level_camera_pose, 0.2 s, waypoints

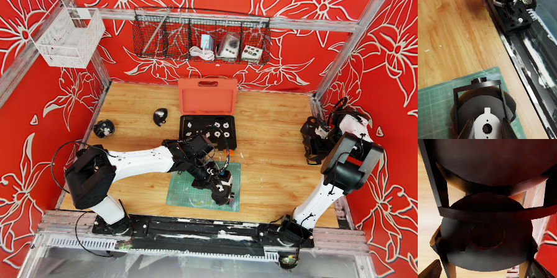R 489 816 443, 1 100 -4, 100 -1 -2, 78. L 53 784 290, 65 71 -27, -40 2 -92, 25. Camera 897, 2 84 54, 100 -2 0
R622704361501600496600499498078 L513696323565571473460502408025

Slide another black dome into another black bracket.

R623703361503600499600497498078 L513698323564572473462500408022
